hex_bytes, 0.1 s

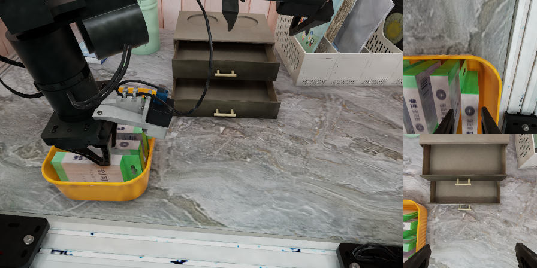R 95 166 413, -6 87 49, 100 6 2, 91. L -130 304 282, 13 99 7, -3 7 -100, 30. Camera 397, 2 69 73, 100 -3 0

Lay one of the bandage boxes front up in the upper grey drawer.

83A7DE8478107FF7EB0E17F580482B7E77CC7FFAC6
